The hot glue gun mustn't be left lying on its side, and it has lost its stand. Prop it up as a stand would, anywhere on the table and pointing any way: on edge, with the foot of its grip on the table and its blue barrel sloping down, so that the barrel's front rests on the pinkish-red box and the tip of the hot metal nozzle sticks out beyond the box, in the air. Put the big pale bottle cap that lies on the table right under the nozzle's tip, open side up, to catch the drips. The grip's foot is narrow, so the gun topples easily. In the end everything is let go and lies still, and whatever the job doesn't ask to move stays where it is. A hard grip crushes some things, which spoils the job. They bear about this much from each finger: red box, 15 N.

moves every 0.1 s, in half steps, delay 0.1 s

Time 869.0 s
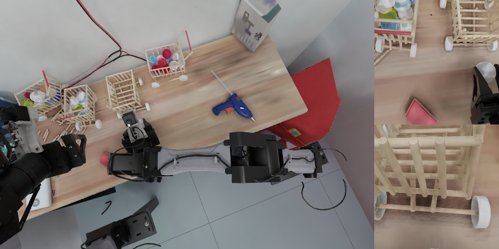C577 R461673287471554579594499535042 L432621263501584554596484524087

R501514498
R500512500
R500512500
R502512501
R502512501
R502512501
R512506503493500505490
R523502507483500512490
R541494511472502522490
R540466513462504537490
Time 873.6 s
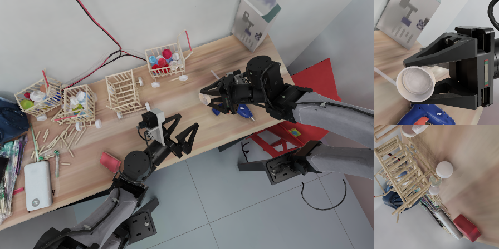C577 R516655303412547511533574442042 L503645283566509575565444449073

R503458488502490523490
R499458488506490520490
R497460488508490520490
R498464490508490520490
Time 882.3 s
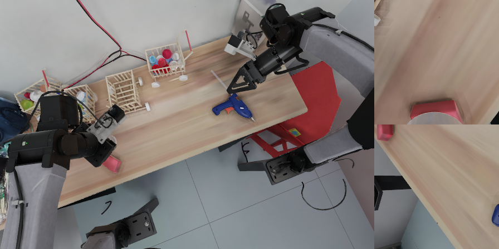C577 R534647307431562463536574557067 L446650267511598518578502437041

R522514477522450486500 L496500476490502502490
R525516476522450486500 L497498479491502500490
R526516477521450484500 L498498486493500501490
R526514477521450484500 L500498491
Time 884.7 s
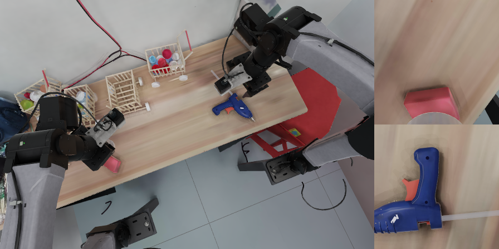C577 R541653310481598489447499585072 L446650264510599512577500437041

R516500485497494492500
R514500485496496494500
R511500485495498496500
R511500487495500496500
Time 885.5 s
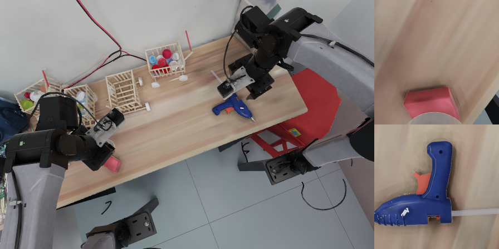C577 R543653308484598488444501583072 L446650264510599512577500437041

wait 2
R487522496
R472542489
R459562485 L501524503
R444572493505504504500 L503550504
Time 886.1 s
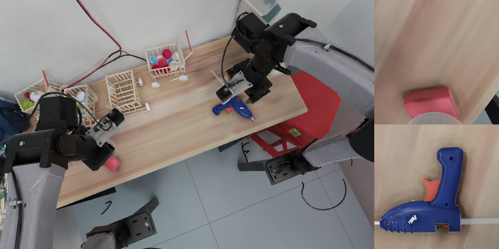C577 R542657304487598485442505581072 L446650264510599512577500437041

R445568505506506505500 L504562500
R444568511506508505500 L505580498
R446570512506510505500 L505588504
R447572510506508505500 L506598505
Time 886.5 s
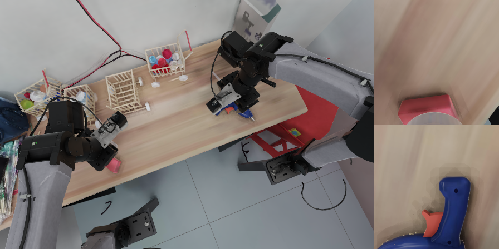C577 R536666300487598485442505581072 L446660263510599511578499438041

R456560512505508504500 L507576508
R464560516505508507500 L506574510506502501490
R469566518505508507500 L506578512506502501490
R473572516505506504500 L505590504
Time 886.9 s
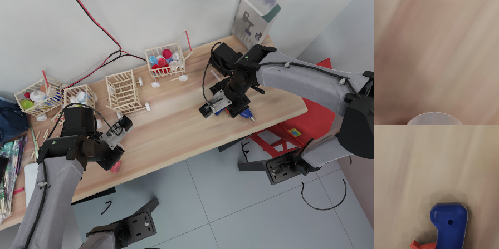C577 R533674299486598486443504582072 L446672264510599512578499438041

R471576515505504504500 L502586501
R473574516505504504500 L497574501506502501490
R476554517505506507500 L499548502506502501490
R480534519505506507500 L499528502
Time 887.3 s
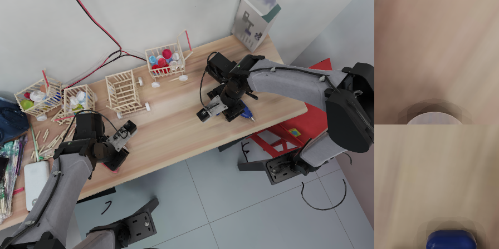C577 R531684298487598485443505582072 L446683263511599511578498437041

R480520519505504507500 L499514502
R483516516505504504500 L501512494
R487516514503504504500 L501512489
R488516512 L502512486
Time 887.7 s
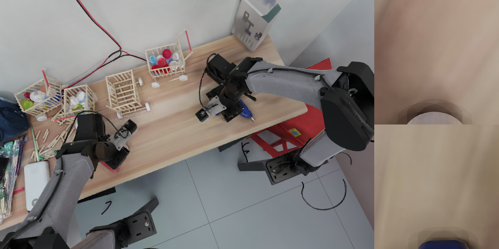C577 R530684299486598487443503582072 L446684265510599514578501437041

R490514511502504501460 L502510486498502499529
R495508506502502501460 L503508490498502499529
R496502505502502501467 L502502496500502500519
R498500504502500501487 L502498501
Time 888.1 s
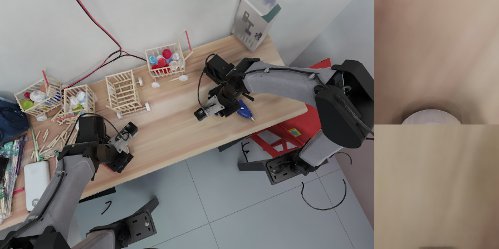C577 R529686300485598487444502583032 L446685263510599512578500437069

R498500504502500501488
R499500502500500500488
hold
R500476500 L500484500
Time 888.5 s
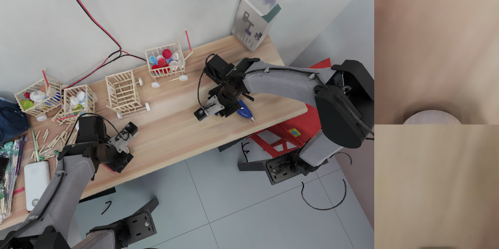C577 R529686300485598487444502583032 L446685263510599512578500437069

R499452502 L500468500
R499416502 L499444502
R499384502 L498420504
R504398497 L500430504
R511424490 L502454496
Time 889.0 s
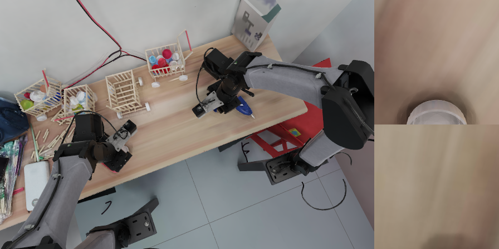C577 R527677303483598489444499583032 L446678266510598516577502437069

R519458483 L502478486494500499500
R517470484 L502484486494500499500
R512470488 L502482492
R509470491 L501484498
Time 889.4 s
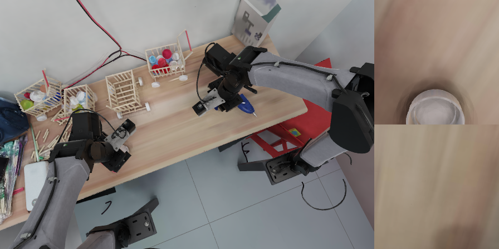C577 R528675302485598487444502583032 L446677264510599512577500436069

R505470494 L499486502
R501476498 L499492502
R500486500
hold
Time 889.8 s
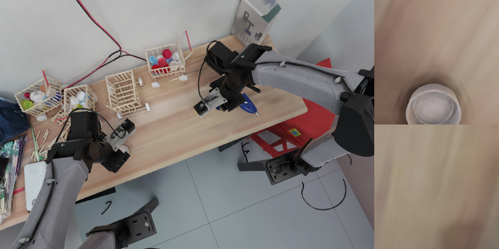C577 R529671301485598488444502583032 L446675263510599512577500437069

hold
hold
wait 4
R496502494507492499490
R496500485512482497490
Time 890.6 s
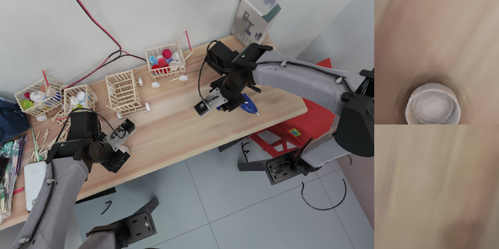C577 R529671301485598488444502583032 L446675263510599512577500436069

R497500474519470493490
R498498468524462492490
R505504467528458489490
R507508468528456487490
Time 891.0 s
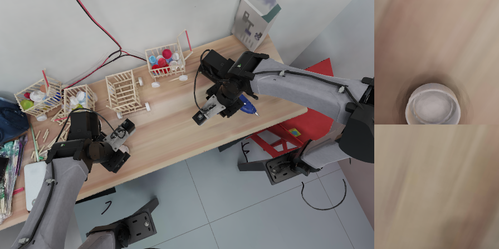C577 R527669295490599495431497573032 L446675263510599512577500436069

R507508472530456488490
R505508476532454489490
R504506478532454489490 L522486510498502490500
R501506479532454489490 L542470518495506482500
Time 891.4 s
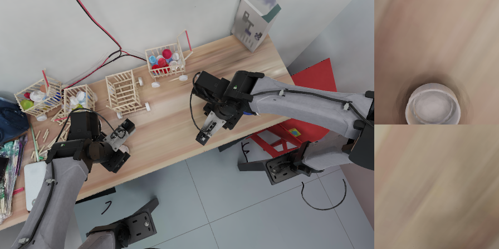C577 R527669288496600505416494554032 L446675264510599513577500436069

R501506483532458489490 L563458521491508472500
R500506487531462490490 L583462513484510464500
R502506492528468493490 L583476498475510464500
R501504494528468493490 L586478492472510462500
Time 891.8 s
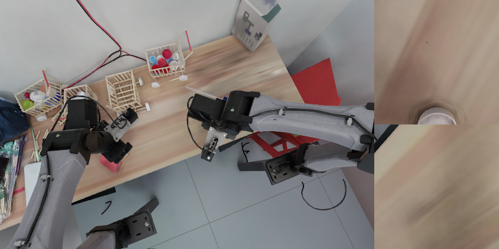C577 R526669283498599516407493535032 L454665272522596516573495431069

R501504494528468493490 L588474493471508459500
R499504493526470492490 L584474491472508460500
R500504491526468492490 L588474493471508459500
R500504491528466493490 L591474495469508459500
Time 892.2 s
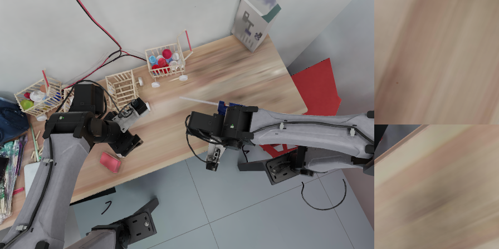C577 R526668279499597525402494519032 L464658275537593509566481427069

R501504494526470492490 L585478494470508461500
R499504493528470493490 L587480495470508461500
R498502495528470493490 L588478496468508460500
R500504496526470492490 L588480498470508461500
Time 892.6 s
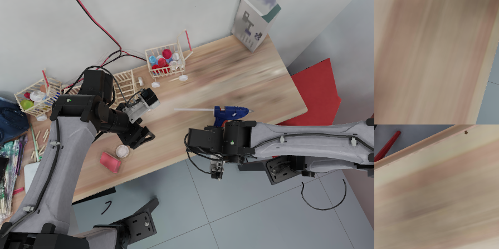C577 R525668275497594533400496503032 L476653279551586501557468424069

R498502495528470493490 L590482501470508461500
R498500495528468493490 L593482500468508460500
R498500495528468493490 L591484504470508461500
R499500493528468493490 L596486504468508460496
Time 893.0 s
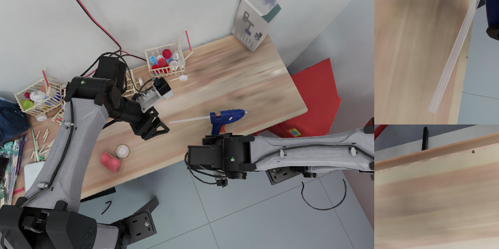C577 R525668271495592540401500489032 L486649283562578495547458423069

R498500495529470494490 L592488502467508462500
R498500495527470495490 L587490504467508462500
R498500504524478496490 L563498497470504470500
R498500513519488498490 L554500493470502475500
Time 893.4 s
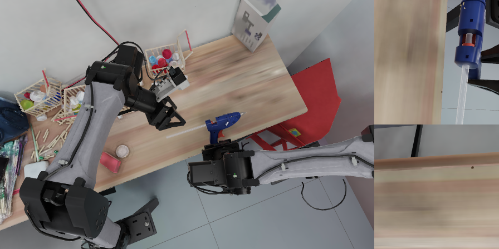C577 R524668267492588547404505473032 L499645287573567486534447423066

R499500517515494501490 L550500493473502478500
R500502518513496502490 L550500497475504479500
R499504515511496501490 L546504496474504481500
R500504513511496501490 L538510494473502483500
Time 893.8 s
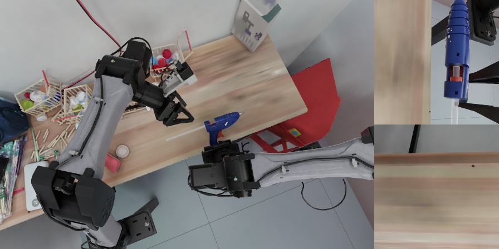C577 R524668268491587549404506472032 L505643288578561483528443423066

R501502512509498500490 L533510491474502485500
R498500508506498501490 L531510490476502486500
R498500504 L531510490476502486500
L531512490476502486500
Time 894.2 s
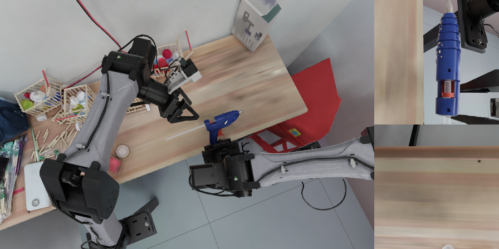C577 R524668269490585552405507471032 L508642289580557481525440424066

L528514491477502489500
L522516491477500491500
L517516488477500491500
L514516489477500493500
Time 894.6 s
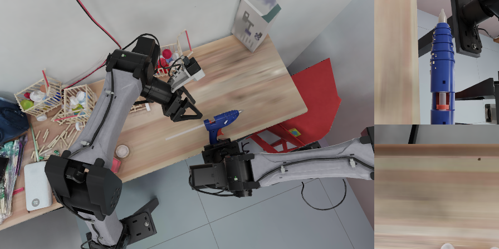C577 R524668269490584553405507470032 L510641290581555479522439424066

L514518489478500494500
L512518488478500494500
L510518489482500496500
L507510490486500498500
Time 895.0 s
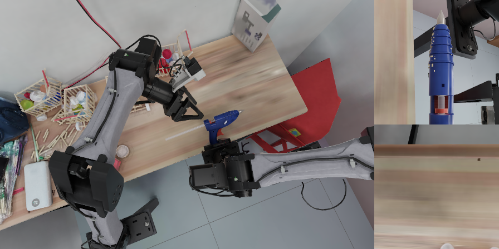C577 R524668269490584553405507470032 L511643289582552476521434428066

L503506493492498498500
L500502496
hold
hold
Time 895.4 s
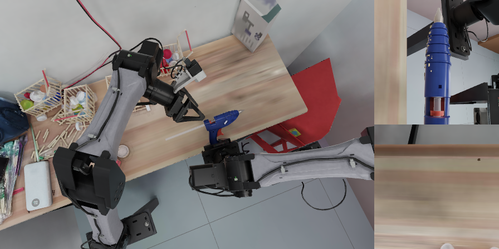C577 R524668269490584553405507470032 L512643288583550474520431431066

hold
hold
hold
L500496504
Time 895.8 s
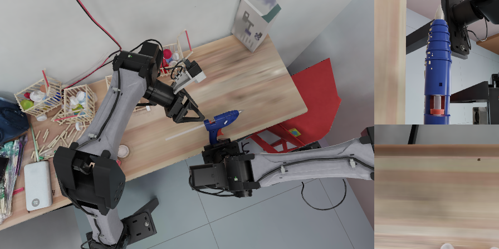C577 R524668269490584553405507470032 L512644288583550474521430432066

L500496504
L500496504
L521508497
L542520491
L559526484
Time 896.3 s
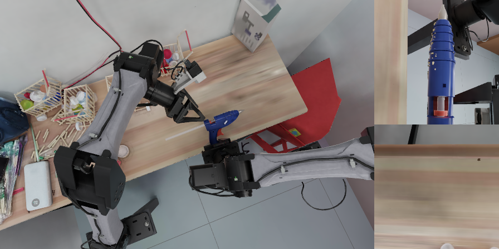C577 R524668269490584553405507470032 L513647287582550473521429433066

L562514490507502499500
L554504499511498496500
L541498506512496497500
L531498506511496496500
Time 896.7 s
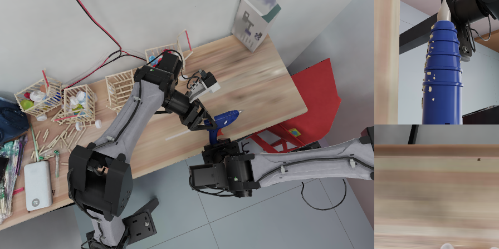C577 R524668269490584553405507470032 L522653283581550471521428434066

L527492508511498496500
L525492508511498496500
L522490506510498498500
L521492503510498498500
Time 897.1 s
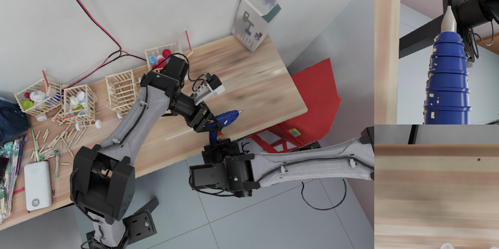C577 R524668269490584553405507470032 L526655283582550472521428434066

L519490502510500498500
L519490502510500498500
L515488505510500498500
L509488504510500498500
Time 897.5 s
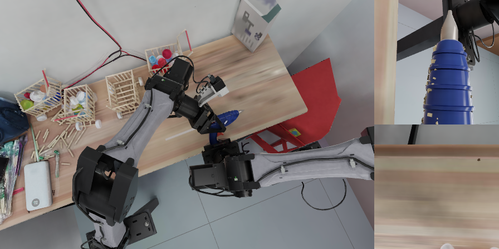C577 R524668269490585552405507470032 L528655282582550472521428434066

L505486507510498498500
L504486506509498500500
L502484505509500500500
L503482508510500498500
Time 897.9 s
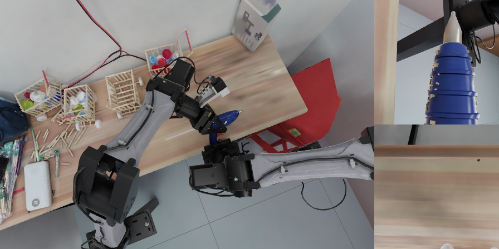C577 R524668269490585552405507470032 L529656282582550472521428434066

L502484505509500500500
L502488505509500500460
L502494505506500501460
L500500504502500501468
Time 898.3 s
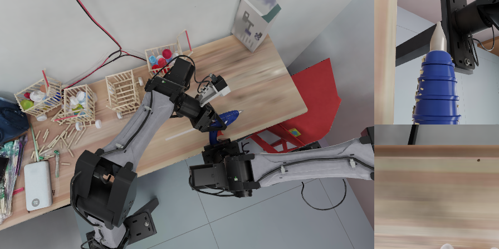C577 R524668269490585552405507470032 L529653282583550474521430431027

L499504502500500500488
L499502502500500500490
L499502502500500500490
L499502502500500500491
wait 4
R502500501500500500540
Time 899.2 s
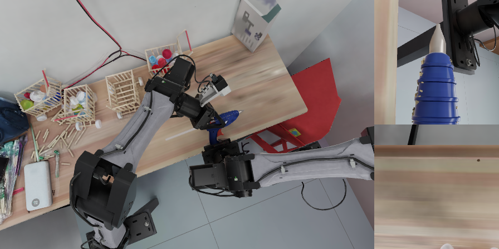C577 R524668269490585552405507470032 L529654283582550474521431431025

R502500501500500500540
R502500501500500500530
R502502501500500500505
hold
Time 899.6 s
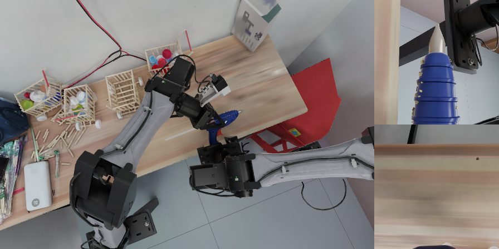C577 R524667269489585552405506470075 L529654283582551475522431431025

hold
hold
hold
R502476487
R505454471
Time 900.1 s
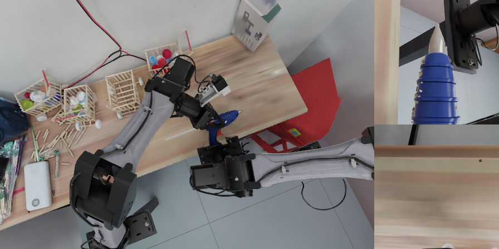C577 R525668269490585552405507470075 L529654283582551475521431431025

R506430459 L481502493500498504490
R505412453 L462504486502496510490
R511414459500506500500 L449506478502496514490
R516442476501508498500 L424506468505492522490
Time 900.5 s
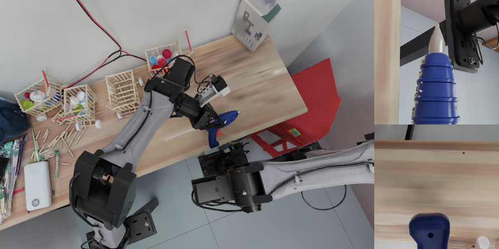C577 R524658262487585552406506467075 L528655282582552475522432430025

R517470493502508496500 L409502463508490526490
R514488502502508496500 L401502457508490530490
R506490501 L426502465504494524490
R498490499 L425510462503494526490
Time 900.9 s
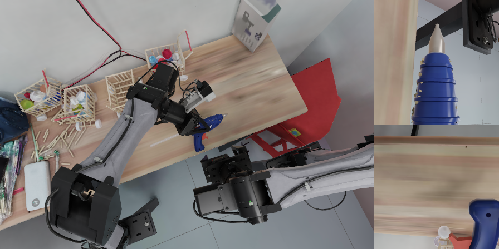C577 R526654260490585552405508469075 L515654279577561483532439428025

R496490498 L419516457501494529490
R494490499 L401518448502492534490
R495494497 L421510460500492527490
L421510458500492527490
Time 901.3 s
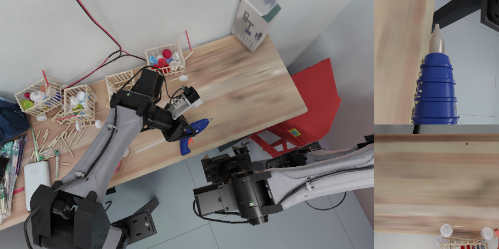C577 R526653260490585552405507470075 L505656276572568487540444428025

L418516454500494529490
L402520445500492533490
L421514456500494527490
L420514453500494529490
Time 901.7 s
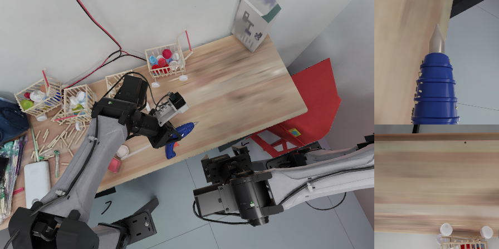C577 R526652260490585552405506471075 L493656273564577493550452428025

L417518451500494529490
L401522442498492532490
L419518450498492528490
L422516450497494530490
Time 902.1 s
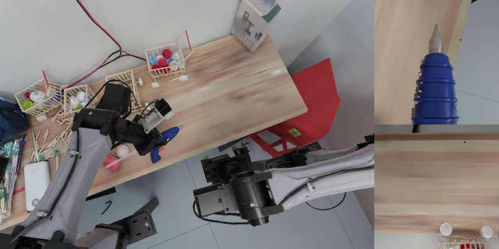C577 R526652260489585552405506471075 L482657270556583499558460429025

L419518448497494530490
L404520441497492534490
L421518447495494529490
L422518445495496529490
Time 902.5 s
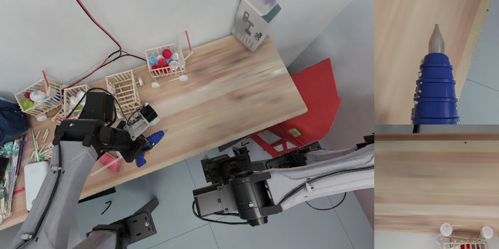C577 R526653260490584553405507471075 L471658266547588505565470430025

L417522442494496531490
L404524436495492533490
L422520445493494528490
L425518444495496529490
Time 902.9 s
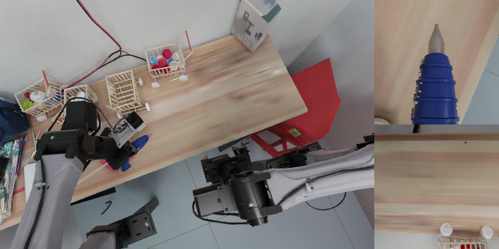C577 R526653260490584553405507471075 L461659263539592509570478432025

L421520442494496531490
L412522438494494531490
L427518445493494528490
L436520447492496525490
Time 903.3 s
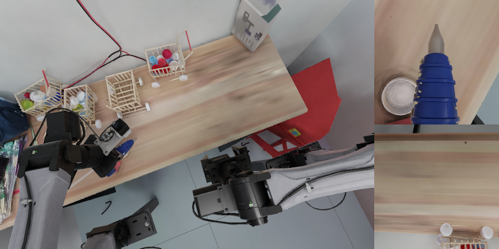C577 R526653260490584553405507471075 L448660259527595514575489435025

L447520448491498523490
L448518451492496521490
L452516457492496521490
L459516460491498518490
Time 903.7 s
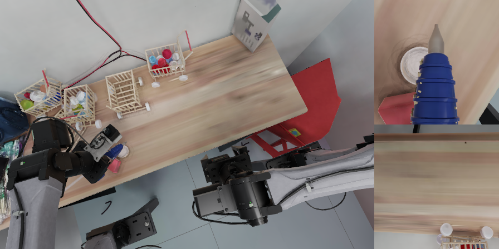C577 R526653260490584553405507471075 L442661256520597516577494436025

L467516462492498516490
L471516464493498514490
L472514467493498514490
L471514468493498514490
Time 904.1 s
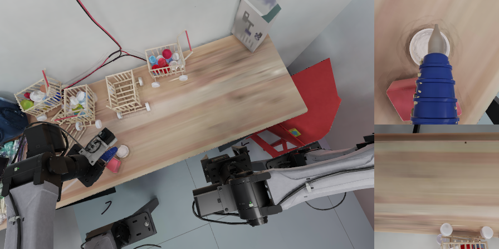C577 R526653260490584553405507471075 L439661254517597516577496436025

L470514470493496514490
L476514471494496513490
L481512475494498513490
L486512478493498510490
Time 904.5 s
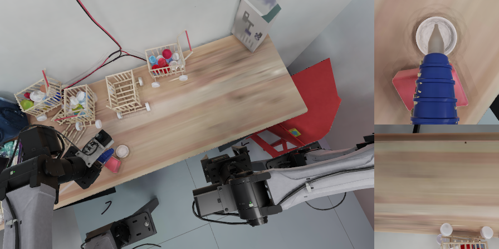C577 R526653260490584553405507471075 L436661253515598516578498437025

L486512478493498510490
L488512479493498510490
L488512479493498510490
L489510481494498508490
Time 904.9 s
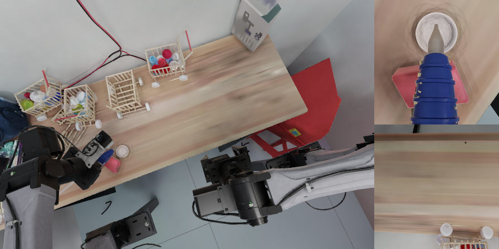C577 R526653260490584553405507471075 L436662252513598514578499437025

L492506489497498505490
L495502493
hold
hold
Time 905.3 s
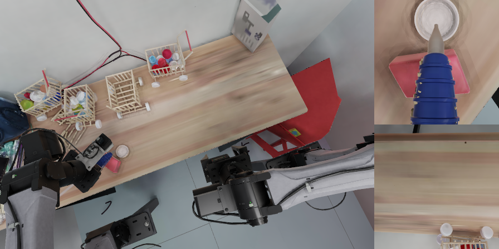C577 R526653260490584553405507471075 L435663250510599513578500438025

hold
hold
L502514501
L502528501
L502538501
